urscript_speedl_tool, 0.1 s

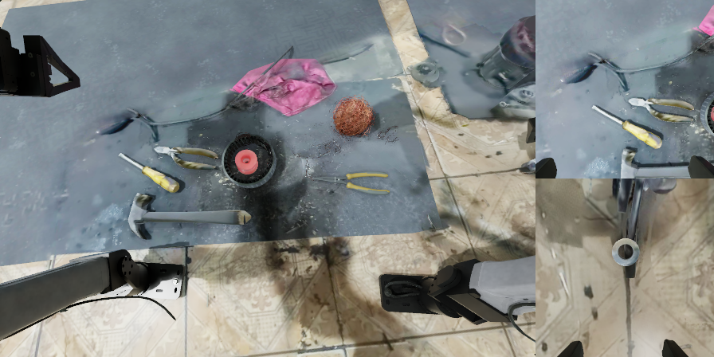R 544 475 222, 27 96 0, 7 -2 -100, 55. L -338 264 250, 3 88 47, 100 -2 -4, 92. Camera 569, -4 94 34, 100 4 0

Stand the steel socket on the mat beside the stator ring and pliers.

speedl(in_tool([0.011, -0.003, 0.075, -0.06, -0.03, 0.08]), a=5) # right
rq_move(101) # right
speedl(in_tool([0.000, 0.000, 0.000, 0.00, 0.00, 0.00]), a=5) # left
rq_move(0) # left
